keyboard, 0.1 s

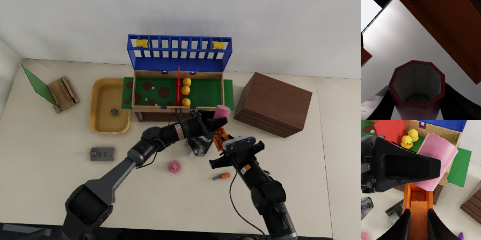R 167 723 145, -27 63 72, 94 1 35, 16. L 154 724 220, 94 1 35, -25 71 66, 43. Camera 1002, 3 96 28, 100 -3 0

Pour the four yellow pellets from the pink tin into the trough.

R> d7 s11 e1 x16 L> r2 w1 k3 l1 x43
